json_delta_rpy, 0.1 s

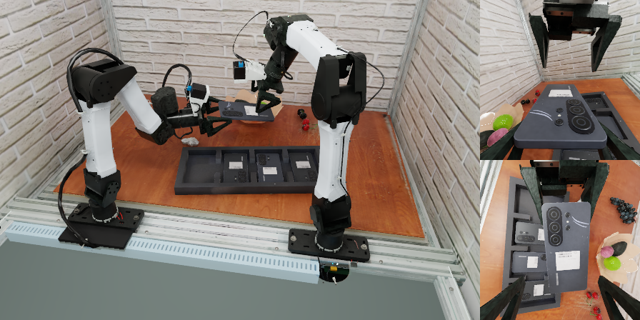R 312 -74 253, 13 45 -89, 93 26 26, 91. L 311 19 200, 30 -95 7, -93 -31 -20, 78. Camera -601 -174 701, 80 13 -59, 16 -99 0

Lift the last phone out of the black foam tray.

{"right": {"position": {"x": 3.7, "y": -5.6, "z": -3.5}, "rotation": {"roll": -0.4, "pitch": 1.4, "yaw": -3.7}}, "left": {"position": {"x": 15.2, "y": 22.7, "z": 0.0}, "rotation": {"roll": -0.1, "pitch": 0.0, "yaw": 3.8}, "grip": 0.40}}
